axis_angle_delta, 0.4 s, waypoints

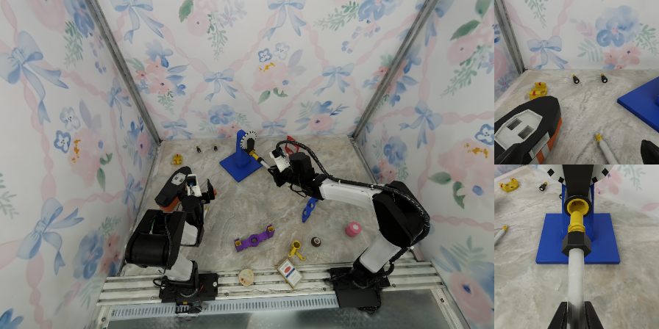R 404 -21 154, 68 53 -51, 61 -79 -1, 13. L 359 300 131, 98 11 -14, 11 -99 -2, 93. Camera -123 113 859, 62 -3 -78, -5 -100 1

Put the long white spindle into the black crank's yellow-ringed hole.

right position: 1.5 1.0 0.0; rotation: -0.91 -0.39 -0.15 0.2; gripper: 0.0
left position: 0.0 0.0 0.0
